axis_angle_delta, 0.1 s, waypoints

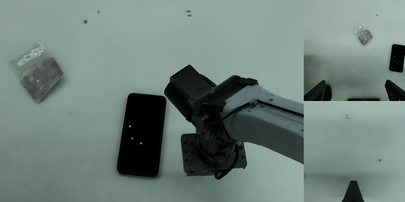R 194 -101 26, -1 -1 -100, 0 -100 1, 2. L 267 273 306, 45 1 -89, -1 -100 -2, 95. Camera -83 17 823, 47 -3 -88, -6 -100 0

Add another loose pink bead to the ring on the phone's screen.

right position: 0.7 1.3 3.9; rotation: -0.62 0.78 -0.10 0.1; gripper: 0.0
left position: 0.0 0.0 0.0
